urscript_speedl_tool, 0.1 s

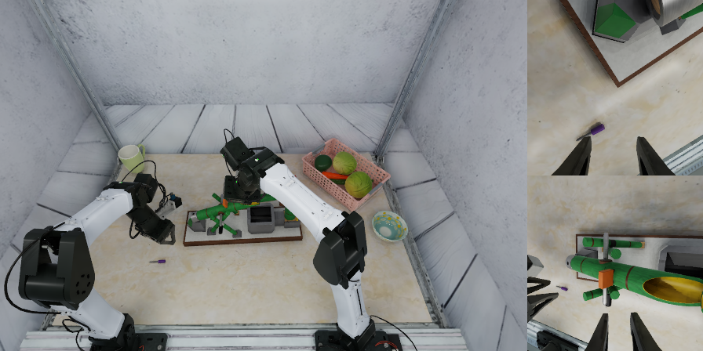R -88 669 480, -35 90 26, 94 33 9, 20. L -310 791 410, 24 97 -3, 86 -22 -46, 43. Camera 881, 0 76 65, 100 0 0

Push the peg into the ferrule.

speedl(in_tool([0.000, 0.000, 0.000, 0.00, 0.00, 0.00]), a=5) # right
rq_move(200) # right
speedl(in_tool([-0.025, 0.003, 0.001, 0.19, -0.14, 0.69]), a=5) # left
rq_move(138) # left
